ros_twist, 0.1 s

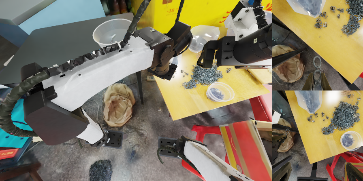R 271 -236 314, 47 2 -88, 2 -100 -1, 93. L 320 -95 184, 38 -19 -90, -45 -89 0, 14. Camera 44 -36 548, 43 15 -89, 12 -99 -11

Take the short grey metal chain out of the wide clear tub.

right_twist: {linear: {x: 0.000, y: 0.000, z: 0.000}, angular: {x: 0.00, y: 0.00, z: 0.00}}
right_gripper: {position: 0.093}
left_twist: {linear: {x: -0.025, y: -0.076, z: -0.111}, angular: {x: 0.02, y: 0.04, z: -0.09}}
left_gripper: {position: 0.011}
